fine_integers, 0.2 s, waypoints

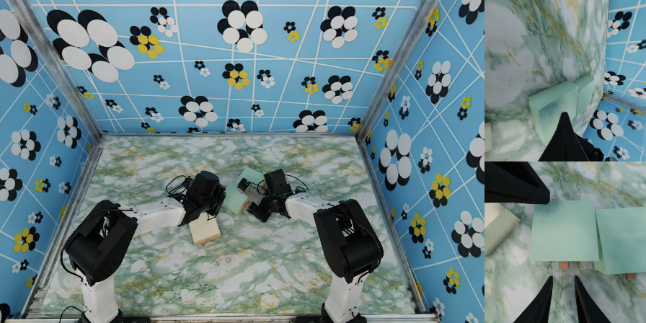R 375 -92 30, 32 51 -80, 83 -55 -1, 31. L 411 13 65, 62 -38 -68, 57 -38 73, 0. Camera -86 -48 905, 61 -1 -80, 0 -100 1
37520,-9233,3048,-23988,-12755,-7897,3137,41147,1283,6458,20942,11374,5216,0

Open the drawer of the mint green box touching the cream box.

38340,-8093,2112,-24020,-12896,-7911,3226,41027,1607,4086,21180,11491,5104,0
